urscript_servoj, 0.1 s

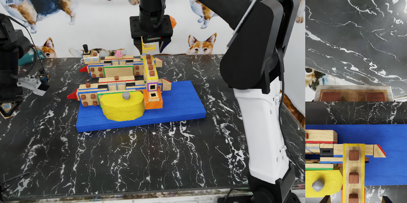R joints 38 118 135 -90 11 33, 357 -58 243, 35 3 -94, 9 -100 0, 51. L joints 4 105 82 -74 -22 59, 301 387 96, -14 36 -92, -83 -54 -8, 64. Camera -158 -35 505, 74 -4 -67, -6 -100 0
servoj([0.6645, 2.0529, 2.3555, -1.5649, 0.1971, 0.5833]) # right
rq_move(115) # right
servoj([0.0740, 1.8303, 1.4230, -1.2908, -0.3851, 1.0253]) # left
rq_move(80) # left

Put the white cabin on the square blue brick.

rq_move(113) # right
servoj([0.1296, 1.7390, 1.3434, -1.2220, -0.4477, 0.9008]) # left
rq_move(192) # left
